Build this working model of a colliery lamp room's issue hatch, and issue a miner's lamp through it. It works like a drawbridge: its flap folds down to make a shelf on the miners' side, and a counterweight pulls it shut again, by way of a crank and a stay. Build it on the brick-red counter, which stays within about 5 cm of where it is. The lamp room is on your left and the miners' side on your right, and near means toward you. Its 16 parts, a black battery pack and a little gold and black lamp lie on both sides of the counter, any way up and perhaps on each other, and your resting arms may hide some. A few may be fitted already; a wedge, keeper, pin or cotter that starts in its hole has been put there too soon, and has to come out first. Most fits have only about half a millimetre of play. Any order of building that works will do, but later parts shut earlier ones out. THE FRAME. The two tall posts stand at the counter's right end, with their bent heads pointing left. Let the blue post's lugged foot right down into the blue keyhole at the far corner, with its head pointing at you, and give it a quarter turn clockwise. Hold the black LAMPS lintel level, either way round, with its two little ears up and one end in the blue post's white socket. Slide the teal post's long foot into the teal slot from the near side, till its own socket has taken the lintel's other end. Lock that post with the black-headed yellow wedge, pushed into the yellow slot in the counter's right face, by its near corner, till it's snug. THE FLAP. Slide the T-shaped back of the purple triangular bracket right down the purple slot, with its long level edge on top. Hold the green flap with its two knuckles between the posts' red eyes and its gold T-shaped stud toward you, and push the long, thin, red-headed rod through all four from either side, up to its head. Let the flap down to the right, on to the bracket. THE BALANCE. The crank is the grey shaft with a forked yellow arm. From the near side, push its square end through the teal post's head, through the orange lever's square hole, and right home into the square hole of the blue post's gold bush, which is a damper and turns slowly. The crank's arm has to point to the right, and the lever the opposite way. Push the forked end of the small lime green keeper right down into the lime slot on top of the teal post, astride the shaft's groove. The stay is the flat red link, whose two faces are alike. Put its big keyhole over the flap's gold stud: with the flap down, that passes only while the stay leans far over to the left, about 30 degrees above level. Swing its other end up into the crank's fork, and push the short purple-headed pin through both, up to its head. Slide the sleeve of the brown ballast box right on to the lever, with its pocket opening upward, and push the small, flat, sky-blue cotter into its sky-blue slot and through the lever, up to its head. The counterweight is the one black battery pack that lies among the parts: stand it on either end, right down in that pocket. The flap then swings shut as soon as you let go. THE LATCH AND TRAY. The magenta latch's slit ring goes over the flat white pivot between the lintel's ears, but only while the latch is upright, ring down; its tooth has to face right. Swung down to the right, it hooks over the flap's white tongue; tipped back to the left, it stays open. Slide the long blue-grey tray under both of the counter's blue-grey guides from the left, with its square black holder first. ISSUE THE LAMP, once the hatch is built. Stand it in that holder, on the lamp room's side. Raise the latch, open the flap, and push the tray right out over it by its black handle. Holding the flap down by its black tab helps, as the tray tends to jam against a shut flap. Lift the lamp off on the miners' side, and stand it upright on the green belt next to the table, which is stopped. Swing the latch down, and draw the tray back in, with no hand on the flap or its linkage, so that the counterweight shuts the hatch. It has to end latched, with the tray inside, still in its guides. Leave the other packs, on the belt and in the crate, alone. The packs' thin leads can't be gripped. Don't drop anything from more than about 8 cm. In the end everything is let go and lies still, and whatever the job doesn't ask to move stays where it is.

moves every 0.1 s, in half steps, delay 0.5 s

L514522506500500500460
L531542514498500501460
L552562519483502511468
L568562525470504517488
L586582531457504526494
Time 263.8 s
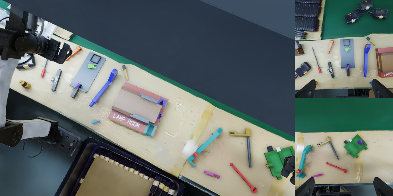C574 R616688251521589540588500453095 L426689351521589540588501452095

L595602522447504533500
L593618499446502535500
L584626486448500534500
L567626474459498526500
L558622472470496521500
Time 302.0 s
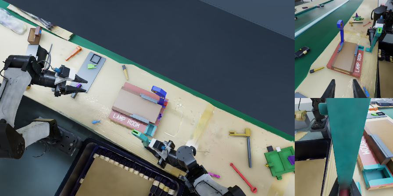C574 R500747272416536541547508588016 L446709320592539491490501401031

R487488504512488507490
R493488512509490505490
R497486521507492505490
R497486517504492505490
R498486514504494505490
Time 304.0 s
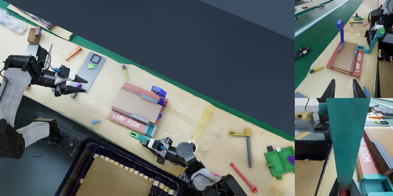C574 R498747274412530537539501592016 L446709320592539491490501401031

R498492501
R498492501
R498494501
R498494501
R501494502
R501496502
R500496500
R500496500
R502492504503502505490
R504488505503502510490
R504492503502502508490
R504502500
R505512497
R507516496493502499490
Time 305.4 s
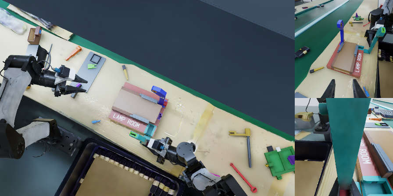C574 R497746275412529537539500592016 L446709320592539491490501401031

R507518496493502499490
R507518496493502499490
R507518496493502499490
R507520496495500498490
R505518497494500496490
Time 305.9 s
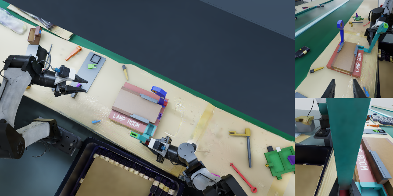C574 R497742275410523538538498592016 L446709320592539491490501401031

R504516498
R501510497
R501508497
R501508497
R501508497
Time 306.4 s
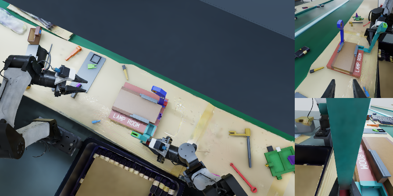C574 R498744275411524538539500592016 L446709320592539491490501401031

R500504500
hold
hold
hold
hold
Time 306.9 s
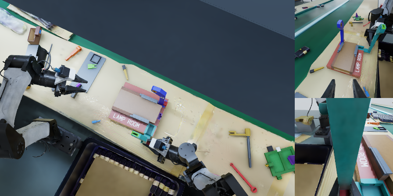C574 R498744275411525538539501592016 L446709320592539491490501401031

hold
hold
hold
hold
hold
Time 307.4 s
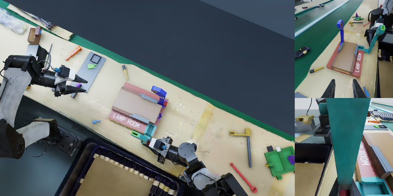C574 R498745275411526537539501592016 L446709320592539491490501401031

hold
R502498504
R503498505
R503498505
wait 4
R498500501
R499500503
hold
R501498502
R501498502
R501500502
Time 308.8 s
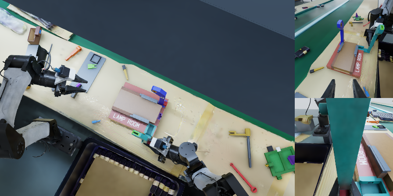C574 R498745276411526538539501592016 L446709320592539491490501401031

R502500504
R503500505
R504500507
R503500510
R503500510
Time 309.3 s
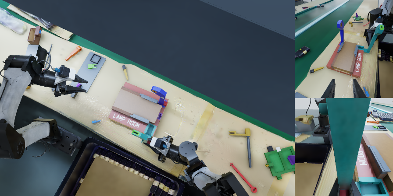C574 R498745276411525537539501592016 L446709320592539491490501401031

R503500510
R503500505
R502498504
hold
R500498504
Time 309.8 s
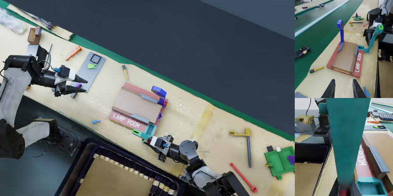C574 R499745277411525537538501592016 L446709320592539491490501401031

R500498504
R500498504
R500498504
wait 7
R503498510503502501490
R505496515
R508496521504502500490
R510496526
R510496531504504500490
R509496522
R508496516
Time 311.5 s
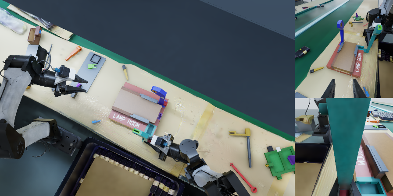C574 R499745278410526536538502592016 L446709320592539491490501401031

R506496513
R505496511
R505496511
R504496513
R504496513
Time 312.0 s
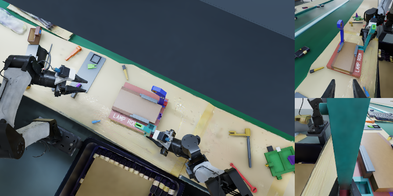C574 R501745283412526539541500591016 L446709320592539491490501401031

R504496507
R501496502
hold
hold
hold
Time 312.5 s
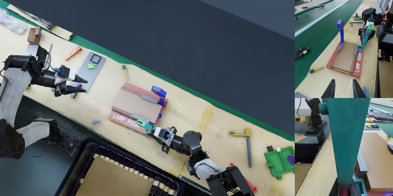C574 R503745286411526539540501592016 L446709320592539491490501401031

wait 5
L487506511495488507500
L475512521488478512500
L456524533484462521513
L445532538481454529513
L436542542477446536507
L430548548473440540500
L424558550469436542500
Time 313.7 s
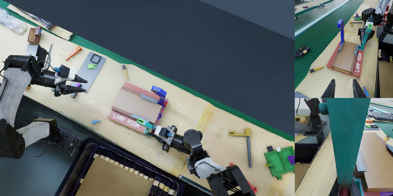C574 R503745286412526539540501592016 L445709321591540494494498400031

L422564554470434544500
L419570557470432544500
L415572559473430544500
L413574563475430545500
L410576566475428545500
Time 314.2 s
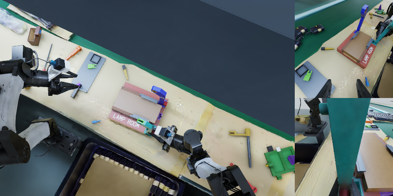C574 R503745286411526539540501592016 L434715329580557515528486405043

L408580567477428545500
L408582567477428545500
L414576562483434542500
L422566560488440539500
L431556556493448537500
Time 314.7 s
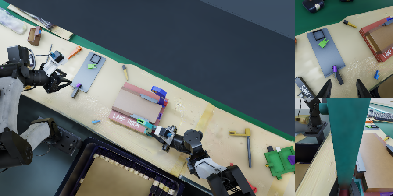C574 R503745286411526539540501592016 L421729336555579526565479427043

L439548552496456533500
L445542547497462530500
L449538542498464528500
L463522534503474521500
L474508528507484514500
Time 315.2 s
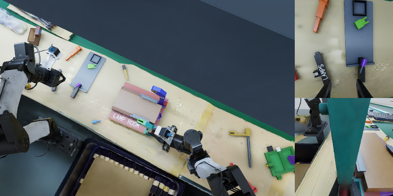C574 R503745286411526539540500592016 L408744344526594524590486459043

L483498524510490511500
L487498520508494507500
L488498517506496508500
L490498516506496508500
L491500513505496506500
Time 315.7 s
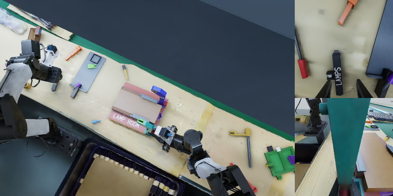C574 R503745286411526539540500592016 L402751348510597521597495475043

L495500509
L498500505
hold
hold
hold
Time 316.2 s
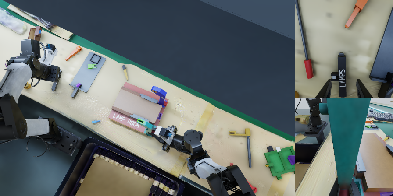C574 R503745286411526539540500592016 L400751349507597524597499478043

hold
L502510499
L504520503499502498500
L504530505
L504532509
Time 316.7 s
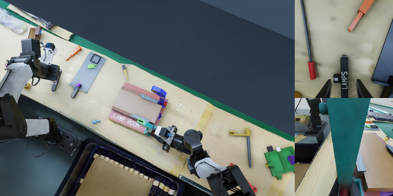C574 R503745286411526539540500592016 L400751350506597525598500479043

L506526513
L505522515
L503516516
L503516514
L502512513
L503510510
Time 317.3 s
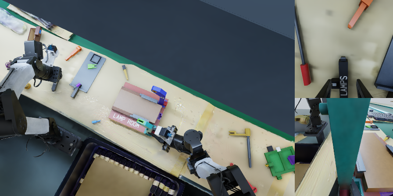C574 R503745286411526539540500592016 L400757350506597523598499478043

L502504508
L503500505
hold
hold
hold
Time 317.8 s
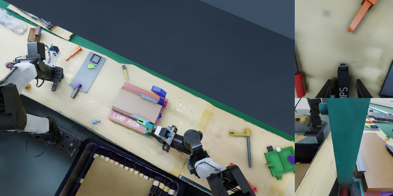C574 R503745286411526539540500592016 L401760352506597524598499478043

L503500501501500497460
L502500499501500497460
L502500499499500498478
L502500499499500498485
L502500499499500498485
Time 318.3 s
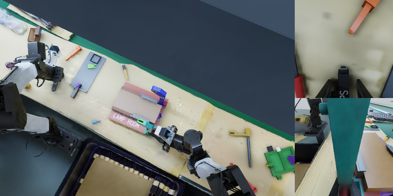C574 R503745286411526539540500592016 L401761352506597525598500478043

L502500499499500498485
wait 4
L502474499
L502450499
L500430518502502499490
L495416540508502503490
L505410564517506498490
L514410575522508496490
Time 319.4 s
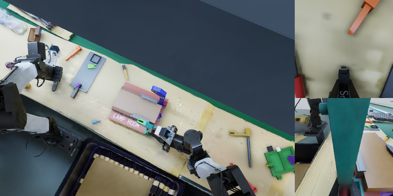C574 R503745286411526539540500592016 L401760352507597524597499478015

L540402587536518487490
L563396598549526483490
L588394593558536478490
L600386591568542476490
L607378579575548477490
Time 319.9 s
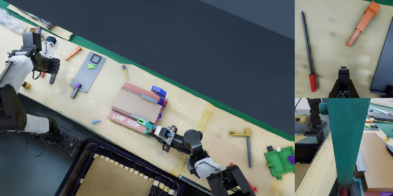C574 R503745286411526539540500592016 L402747361510595530597497477015

L609368569582552476490
L611372546583556478490
L613382527582558480490
L613388507581560483490
L613388494582562485490
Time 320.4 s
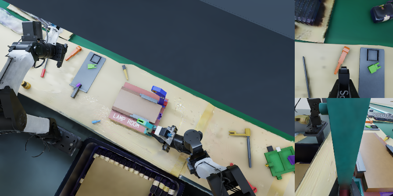C574 R503745286411526539540500592016 L417733375531581550590491458016

L607390477584564486490
L605392464584564486490
L599402447585564487490
L594406437587564487490
L585416423588564488490
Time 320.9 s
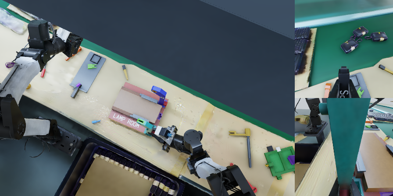C574 R503745286411526539540500592016 L438720377561553559570500428016

L580422414588562488490
L573432404590562487490
L567442396589562486490
L558456391589560486490
L552468388588560484490
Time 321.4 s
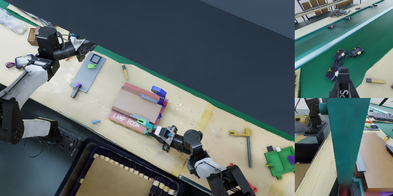C574 R503745286411526539540500592016 L457712367586527544538525411016

L544484385585558483490
L537496384584556481490
L532504382583556478490
L527508382583556475490
L523516382582556471490
